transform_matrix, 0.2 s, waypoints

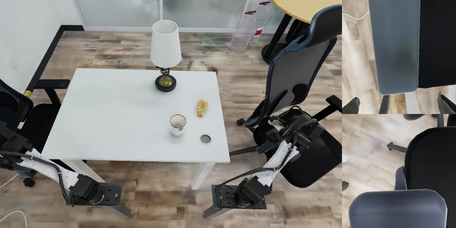R 383 -637 -155, 24 13 -96, 46 -89 0, 67. L 179 774 -80, 2 21 -98, 99 -12 0, 91. Camera -155 3 883, 55 -1 -83, 2 -100 2
right matrix: 0.857 0.456 0.239 0.383 0.438 -0.890 0.126 -0.637 0.270 -0.003 -0.963 -0.155; gripper: 0.067
left matrix: 0.120 0.993 0.021 0.179 0.970 -0.121 0.209 0.774 0.209 -0.005 -0.978 -0.080; gripper: 0.091

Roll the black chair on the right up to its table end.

right matrix: 0.945 0.230 0.230 0.371 0.216 -0.973 0.088 -0.641 0.244 -0.033 -0.969 -0.160; gripper: 0.026
left matrix: 0.121 0.992 0.021 0.179 0.970 -0.122 0.209 0.774 0.210 -0.005 -0.978 -0.080; gripper: 0.092
